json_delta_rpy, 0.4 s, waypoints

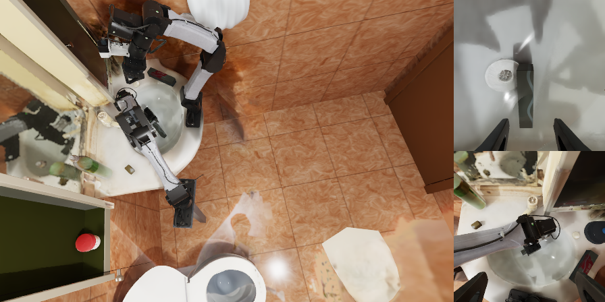R 192 -183 348, 58 14 -81, 22 -97 -1, 92. L 219 -174 -61, -27 -11 -96, -70 -66 28, 50. Camera -188 382 1058, 2 -35 -94, -100 -4 0

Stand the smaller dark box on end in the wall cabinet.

{"right": {"position": {"x": -0.2, "y": 0.0, "z": -0.1}}, "left": {"position": {"x": -3.0, "y": -3.1, "z": -26.0}, "rotation": {"roll": -0.5, "pitch": -1.0, "yaw": 0.0}, "grip": 0.52}}
